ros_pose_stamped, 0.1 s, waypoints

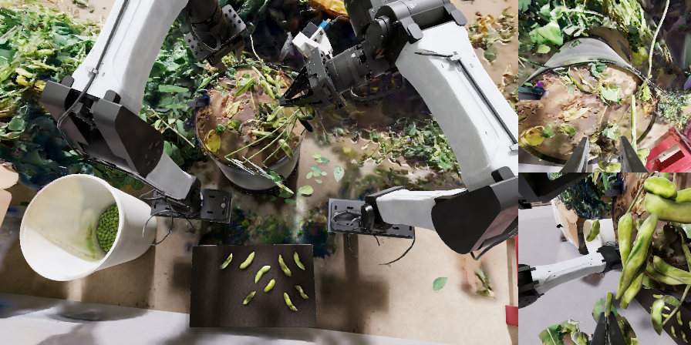R 171 4 465, -27 83 -48, 3 -49 -87, 3. L 278 124 419, 3 -17 -98, 59 -79 16, 30. Camera -71 5 927, 22 7 -97, 9 -99 -6
right_pose: {position: {x: 0.1707, y: 0.0035, z: 0.4653}, orientation: {x: -0.857, y: -0.080, z: 0.112, w: 0.497}}
right_gripper: {position: 0.0028}
left_pose: {position: {x: 0.2778, y: 0.1243, z: 0.4191}, orientation: {x: 0.947, y: 0.310, z: -0.013, w: 0.087}}
left_gripper: {position: 0.0298}

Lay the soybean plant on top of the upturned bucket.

right_pose: {position: {x: 0.1675, y: 0.0289, z: 0.4657}, orientation: {x: -0.824, y: -0.088, z: 0.124, w: 0.546}}
right_gripper: {position: 0.0000}
left_pose: {position: {x: 0.2810, y: 0.1225, z: 0.4177}, orientation: {x: 0.937, y: 0.332, z: -0.029, w: 0.101}}
left_gripper: {position: 0.0304}
